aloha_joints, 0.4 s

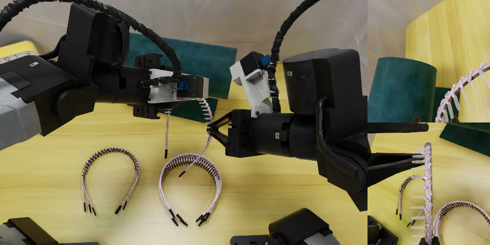R joints 21 37 45 -51 -25 23, 169 -89 218, 47 63 -62, 32 -78 -54, 5. L joints -36 70 52 -18 26 63, 250 -44 224, 33 -79 -52, -79 7 -61, 25. Camera -58 -21 592, 54 -4 -84, -4 -100 2
[-0.631, 1.218, 0.912, -0.312, 0.458, 1.101, 0.27, 0.373, 0.646, 0.777, -0.888, -0.429, 0.395, 0.05]

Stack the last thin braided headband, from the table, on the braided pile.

[-0.629, 1.226, 0.900, -0.287, 0.454, 1.096, 0.28, 0.373, 0.646, 0.777, -0.888, -0.429, 0.395, 0.00]
